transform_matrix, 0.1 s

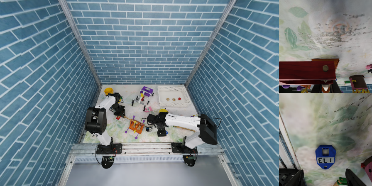R 119 -117 65, 0 -15 -99, 100 2 0, 71. L 247 208 88, -18 -37 -91, 89 -45 1, 15. Camera -138 74 864, 65 -1 -76, -1 -100 1
right matrix: -0.018 1.000 0.001 0.119 0.988 0.017 -0.155 -0.117 -0.155 -0.002 -0.988 0.065; gripper: 0.071
left matrix: 0.416 0.892 -0.178 0.247 0.812 -0.452 -0.369 0.208 -0.410 0.009 -0.912 0.088; gripper: 0.015

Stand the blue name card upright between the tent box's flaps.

right matrix: -0.028 1.000 0.011 0.120 0.982 0.030 -0.187 -0.124 -0.187 0.006 -0.982 0.063; gripper: 0.072
left matrix: 0.415 0.892 -0.177 0.247 0.812 -0.452 -0.370 0.208 -0.410 0.010 -0.912 0.088; gripper: 0.000
